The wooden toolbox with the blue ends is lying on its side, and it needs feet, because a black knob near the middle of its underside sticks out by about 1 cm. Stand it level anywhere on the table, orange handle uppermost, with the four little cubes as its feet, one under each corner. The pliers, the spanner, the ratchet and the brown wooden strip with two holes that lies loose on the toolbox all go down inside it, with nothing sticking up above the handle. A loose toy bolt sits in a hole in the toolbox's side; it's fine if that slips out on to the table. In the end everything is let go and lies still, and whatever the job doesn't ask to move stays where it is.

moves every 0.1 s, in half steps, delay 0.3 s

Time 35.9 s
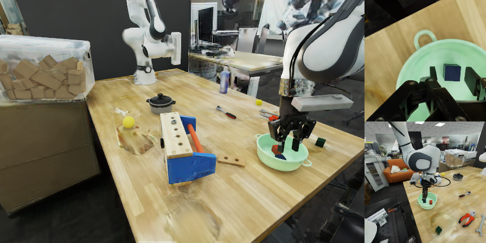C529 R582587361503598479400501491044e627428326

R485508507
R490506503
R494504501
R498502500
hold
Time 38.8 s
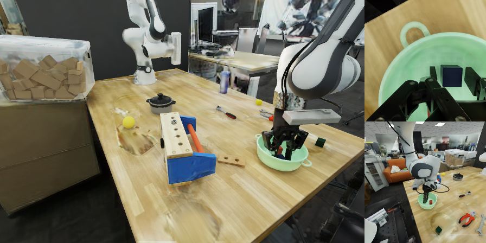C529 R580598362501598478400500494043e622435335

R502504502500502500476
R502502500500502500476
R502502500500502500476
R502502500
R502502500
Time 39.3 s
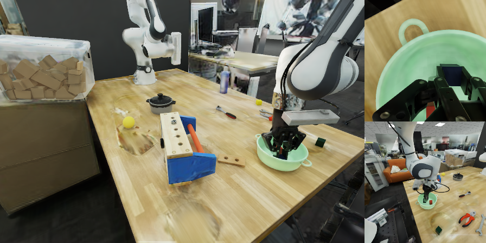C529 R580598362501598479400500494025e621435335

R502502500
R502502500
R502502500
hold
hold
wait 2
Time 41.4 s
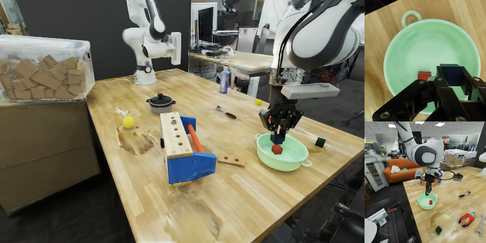C529 R574580369503598482401500484025e627429326

R370540578490434497490
R396564559490448495490
R420576543490460495490
R450574521492472495490
R471564507494482495490
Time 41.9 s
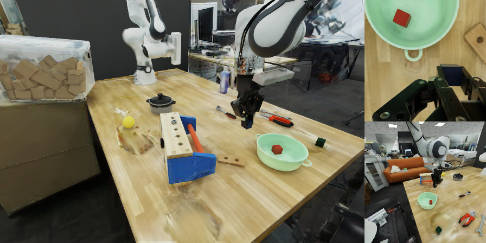C529 R554578385509599485415500448025e619437336

R482546500496488496490
R486532497498490498490
R484520497500492500490
R486512497500492500490
R486504497500492500490
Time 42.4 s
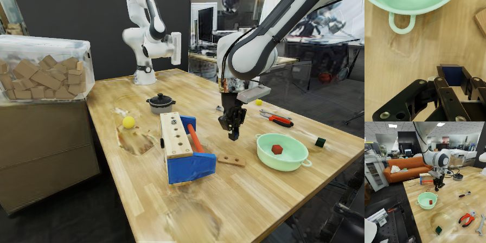C529 R548594390513598483421499438025e611450347

R486500495502492498490
R486496495502492498490
R486494495502492500490
R486490495502494500490
R488492495500494500490
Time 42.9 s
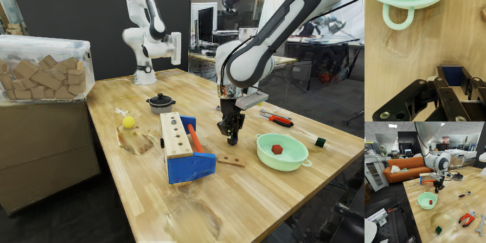C529 R547599390513598482422499438025e609454349

R489492493500494500490
R489494493500494500490
R489494493500494500490
R489494493500494500490
R489494493500494500532
R489494493500494500532
R489494493500494500532
R491494493500496500523
R494492497500498500513
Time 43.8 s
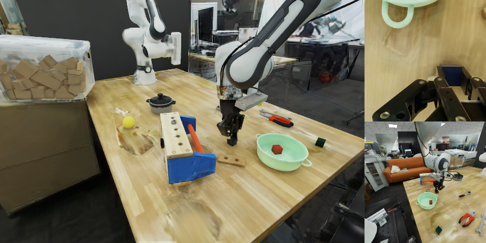C529 R547599390513598483422499437030e609454349

R500492498
R502492500
R504494498
R504494498
R504494496
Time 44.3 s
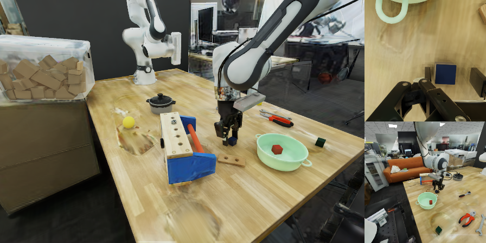C529 R545599390514598484424500435057e607455348

R504494496
R504494496
R504494496
R504494496
R505496494
R507498495
R505500494
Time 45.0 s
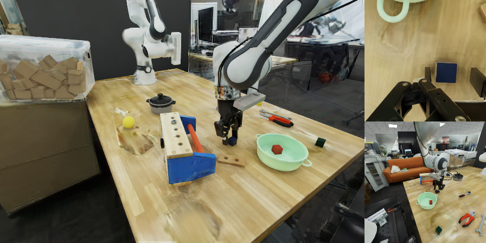C529 R545599390513598484424500435057e607455348

R504500496
hold
hold
hold
hold
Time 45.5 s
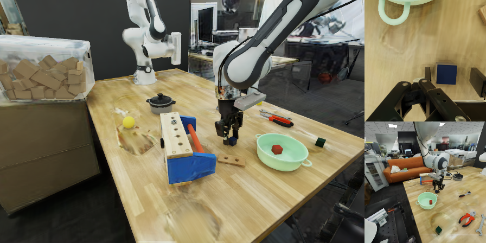C529 R546599390514598484424500435057e607454347

R502490498
R504480496
R507450493
R509424493
R523400488506508503500
R538388483512516503500
R577398469524532506482
R609412456533546509481
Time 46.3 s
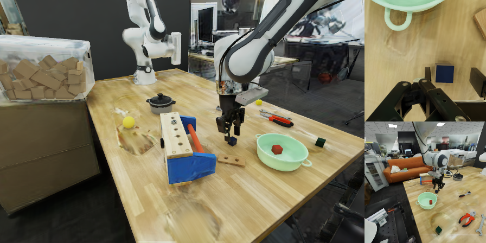C529 R546592389514598484423500436057e610449344

R636430446543558514484
R654442440548566519494
R650468442546564520500
R636488442544558522500
R597522451534544519500
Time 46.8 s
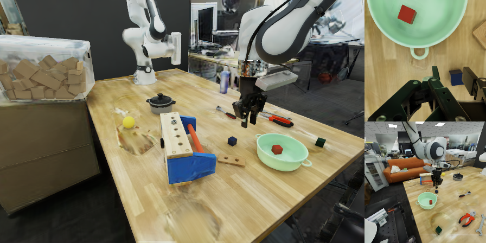C529 R561577385507600496410505456038e621433330

R562552462524532518500
R520564476515520515500
R495570491507512513500
R480562502501506508500
R473552510
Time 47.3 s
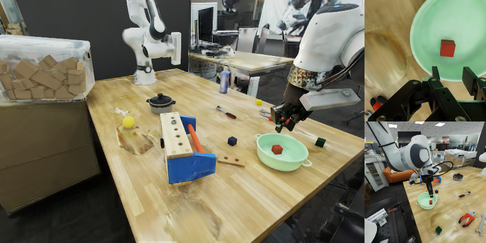C529 R585579376501598518401504486038e632425318

R468534517
R470522517
R472514517
R474510516504496504500
R476508516
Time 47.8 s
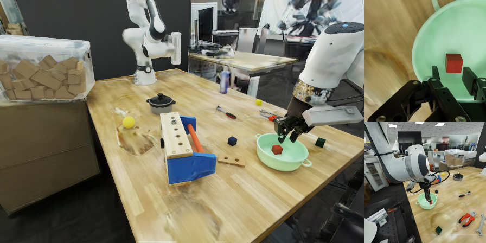C529 R587587374500598519400502491038e627428324

R477508514
R481508512
R487508509
R494506503
hold
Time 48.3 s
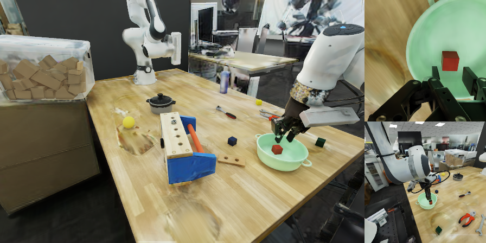C529 R585587375498598520400500490038e626429325

hold
R502496498
R502496498
R502496498
R502496498
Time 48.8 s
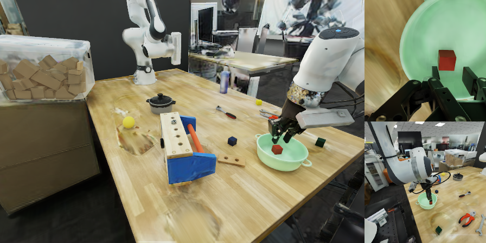C529 R584589376498598520401500490038e623430327

R502496498
R500496498
R500496498
R500496498
R500504498
R500512500
R498528500500502500500
R498544502
R496554504
R495560506
R495556508
R497548508
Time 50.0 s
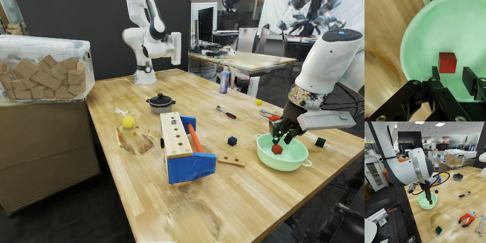C529 R584590375497598521400499490038e621431327

R497538510
R499528510
R499522510
R499516508
R499514508500500498463e489512509
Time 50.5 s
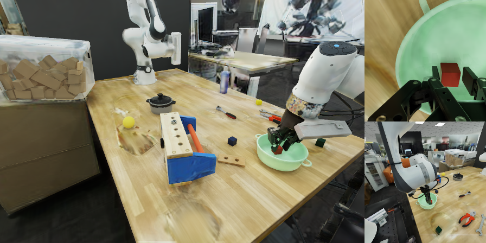C529 R584596374497598521400499491038e611437328

R499512508500500498463
R499512508500500498465
R501512508498500498475
R501512506498500498476
R504512504500500498476e491508505
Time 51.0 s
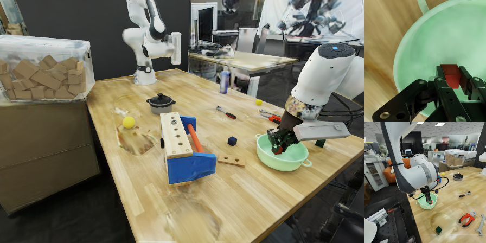C529 R584597374497598521400499491025e609438328

R504512504e484508499
R504512504
R504512502
R504512502
R504512502
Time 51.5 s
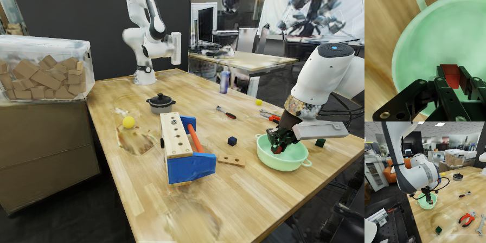C529 R583597375496598520400498491025e610438329

R504512502
R504512502
R504512502
R504512502
R504512502
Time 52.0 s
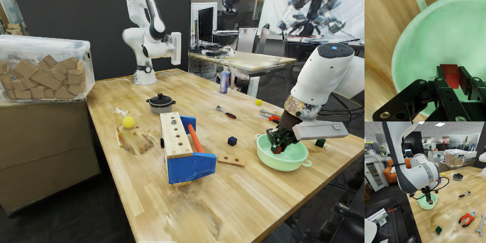C529 R583597375497598521400498491025e610438329

R504512502
R504512502
R504512502
R504512502
R504512502
R504512502
R504512502
R506502501
R508494499
R510468497e572460499
R513444493e604440486
R517412492
R521386490500496498490
R514374505500484496490
R504376518500474496490
R483406551500454496490
